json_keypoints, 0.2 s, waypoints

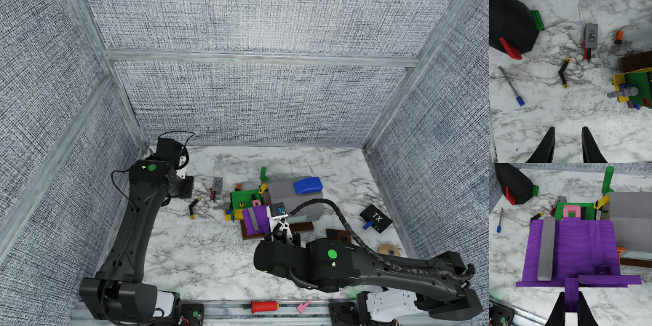R 160 12 271, 69 27 -67, 26 -96 -12, 12. L 316 272 255, 40 -4 -91, -10 -99 0, 27. Camera -92 98 900, 63 -3 -78, -1 -100 3
{"right": {"points": [77.5, -19.8, 351.3, 156.1, 27.6, 272.4, 164.2, -3.0, 268.6]}, "left": {"points": [267.5, 277.6, 364.2, 313.6, 248.8, 254.7, 318.4, 295.6, 254.5]}}

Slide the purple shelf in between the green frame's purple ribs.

{"right": {"points": [53.8, 2.5, 336.0, 138.1, 42.8, 259.9, 143.0, 23.5, 257.8]}, "left": {"points": [267.4, 277.6, 364.2, 313.5, 248.5, 254.7, 318.4, 295.9, 254.5]}}
